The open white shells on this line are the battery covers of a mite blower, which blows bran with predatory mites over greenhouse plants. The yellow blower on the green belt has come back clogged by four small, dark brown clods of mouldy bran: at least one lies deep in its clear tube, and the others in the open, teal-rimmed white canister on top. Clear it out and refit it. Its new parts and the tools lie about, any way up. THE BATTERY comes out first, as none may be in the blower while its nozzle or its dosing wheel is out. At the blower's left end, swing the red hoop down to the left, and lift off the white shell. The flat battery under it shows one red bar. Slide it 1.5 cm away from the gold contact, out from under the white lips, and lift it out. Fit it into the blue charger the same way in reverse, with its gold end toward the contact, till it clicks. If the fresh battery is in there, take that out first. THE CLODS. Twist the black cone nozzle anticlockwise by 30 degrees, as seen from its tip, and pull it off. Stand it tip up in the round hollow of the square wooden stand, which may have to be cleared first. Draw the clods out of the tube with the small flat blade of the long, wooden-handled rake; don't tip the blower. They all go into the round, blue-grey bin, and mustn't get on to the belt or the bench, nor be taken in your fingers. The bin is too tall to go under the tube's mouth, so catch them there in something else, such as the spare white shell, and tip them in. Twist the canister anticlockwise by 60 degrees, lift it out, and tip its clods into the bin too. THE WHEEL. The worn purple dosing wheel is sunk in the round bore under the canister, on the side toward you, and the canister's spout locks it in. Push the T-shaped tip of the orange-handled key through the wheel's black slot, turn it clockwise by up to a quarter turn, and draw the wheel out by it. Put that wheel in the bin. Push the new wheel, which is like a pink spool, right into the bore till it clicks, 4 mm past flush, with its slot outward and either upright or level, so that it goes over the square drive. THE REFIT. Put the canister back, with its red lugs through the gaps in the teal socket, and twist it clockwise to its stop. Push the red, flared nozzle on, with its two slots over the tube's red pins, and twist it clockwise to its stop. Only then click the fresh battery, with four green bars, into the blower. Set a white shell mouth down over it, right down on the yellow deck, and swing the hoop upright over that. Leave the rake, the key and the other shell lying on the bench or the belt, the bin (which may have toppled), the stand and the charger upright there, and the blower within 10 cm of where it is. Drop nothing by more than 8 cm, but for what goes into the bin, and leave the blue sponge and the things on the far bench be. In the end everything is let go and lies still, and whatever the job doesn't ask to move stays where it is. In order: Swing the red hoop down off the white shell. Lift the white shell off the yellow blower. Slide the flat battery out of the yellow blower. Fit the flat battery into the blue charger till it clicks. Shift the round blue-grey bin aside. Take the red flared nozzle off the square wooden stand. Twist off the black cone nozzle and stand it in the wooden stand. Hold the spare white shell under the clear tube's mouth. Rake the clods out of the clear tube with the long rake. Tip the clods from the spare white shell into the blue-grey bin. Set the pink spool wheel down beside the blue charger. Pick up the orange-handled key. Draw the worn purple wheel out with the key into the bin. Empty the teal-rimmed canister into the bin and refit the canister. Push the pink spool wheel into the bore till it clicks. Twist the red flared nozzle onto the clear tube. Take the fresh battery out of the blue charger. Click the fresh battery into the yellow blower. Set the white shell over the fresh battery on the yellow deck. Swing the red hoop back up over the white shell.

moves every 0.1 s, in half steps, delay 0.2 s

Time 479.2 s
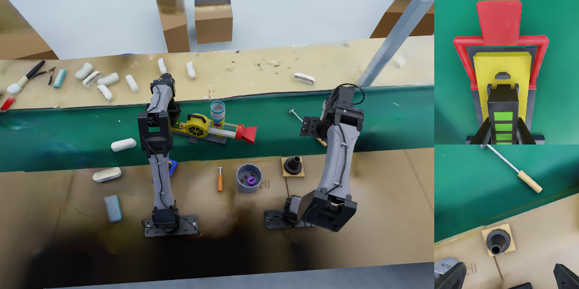C561 R586688361511593535596500471092 L445740409499600501524500597023

L539502488496502489500
L534500491497500490500
L528500492499500494500
L525498494
L519498496499500498500
L512496497500498500500
L507496500
L509496499
L509496499
L509496499
L509496499
L500500500
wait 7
L508500498498502497500
L516500495499502494500
L524502493498504492500
L529502490496504489500
L537502487494504487500
L543502486493506485500
L549502485492506484500
L554502481494506483500
L552500482494506483500
L545500485493504485500
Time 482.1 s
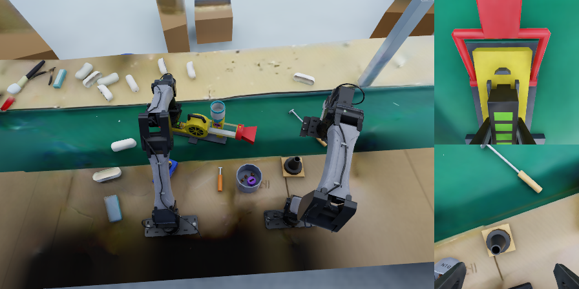C561 R586688361511593535596500471092 L447740409499600500524500597023

L543498486495504484500
L543498486495504484500
L533498489496504489500
L527498491497502490500
L521498492498502492500
L521496492499502494500
L516496495
L510496497499502498500
L503496498500500500500
L498500501501500502500
hold
hold
L500502500
L500506500
L500500500
L500500500
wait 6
L500500500500500500514
L500500500500500500514
